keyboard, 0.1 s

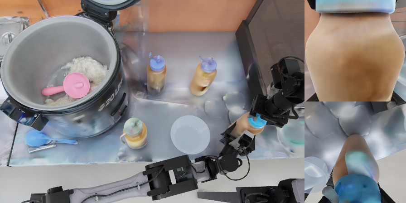R 382 676 233, 0 100 -1, 90 -1 -43, 56. L 375 781 222, 61 -6 79, 80 0 -61, 73. Camera 885, 2 92 40, 100 -2 0

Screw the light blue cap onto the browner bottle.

R> r1 z16 L> x41
